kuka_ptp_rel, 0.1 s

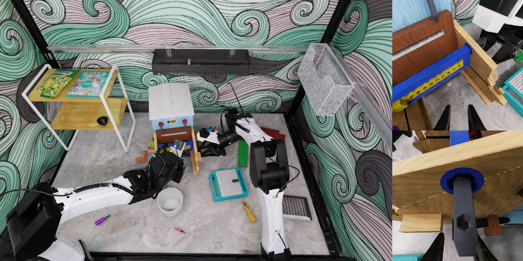R joints 11 133 108 -63 -55 -88, 418 -85 110, -12 81 -57, 99 16 1, 34. L joints -50 91 56 0 -25 -9, 336 6 170, 80 -30 -52, -42 -90 -13, 22. Camera -124 -68 885, 65 1 -76, 1 -100 0

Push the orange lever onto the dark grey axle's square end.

R: PTP_REL {A1 0.01, A2 -0.04, A3 0.06, A4 -0.05, A5 0.00, A6 0.00}
R: GRIP(34.6)
L: GRIP(21.6)
